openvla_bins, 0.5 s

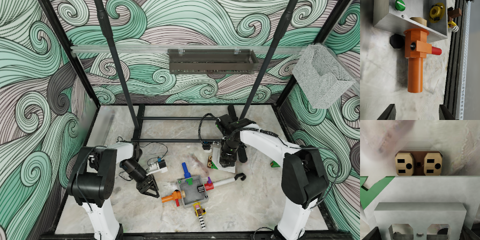R 209 177 838, -3 61 79, 22 -77 60, 76. L -102 307 764, 64 74 21, 21 9 -97, 45. Camera 844, 1 -63 -78

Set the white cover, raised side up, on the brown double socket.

103 126 137 126 129 127 90 128 128 128 128 128 128 117
